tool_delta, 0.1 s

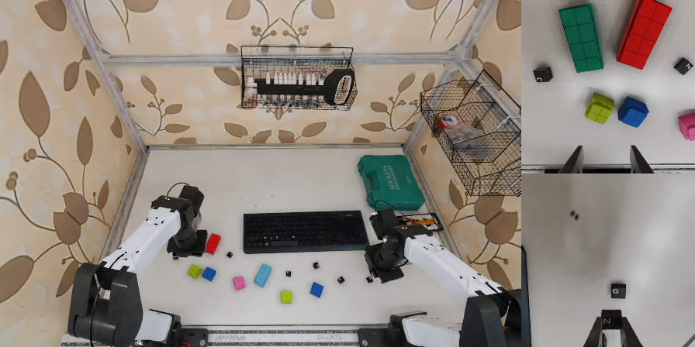R 331 850 303, -1 100 3, 27 3 -96, 14. L -209 801 341, 0 100 -2, 100 0 -1, 36. Camera 905, -1 78 63, 100 1 0

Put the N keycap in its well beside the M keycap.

R499507498496499500486 L500500500500500500499
